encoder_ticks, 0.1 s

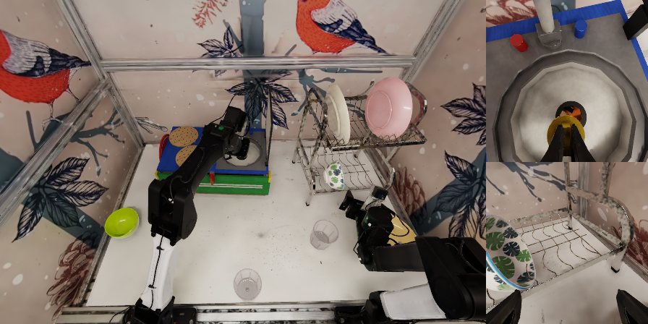R joints -2 86 11 62 18 8, 350 -365 111, 91 -33 -24, -36 -93 -7, 90. L joints -25 131 128 -52 -3 -5, 533 77 180, 55 -18 -82, -31 -95 0, 8. Camera -48 61 797, 64 0 -77, -1 -100 -1
2028,3031,2172,2751,2249,2141,90,1769,3533,3508,1455,2014,1988,8

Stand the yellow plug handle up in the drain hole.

2028,3031,2172,2751,2249,2141,90,1766,3549,3514,1479,2006,1988,0
